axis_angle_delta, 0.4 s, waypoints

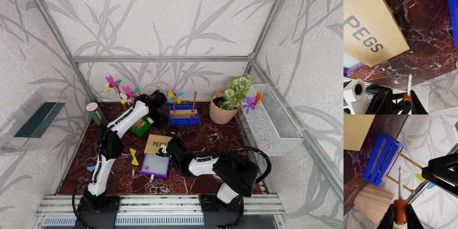R 317 -93 157, 98 -2 -20, 18 51 84, 17. L 351 -29 166, -11 -42 -90, 80 -57 17, 22. Camera -134 -61 878, 65 0 -76, -1 -100 0

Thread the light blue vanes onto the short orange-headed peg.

right rotation: -0.30 0.03 0.95 0.1; gripper: 0.0
left position: -3.1 7.7 0.1; rotation: 0.87 -0.26 0.42 12.1; gripper: 2.3
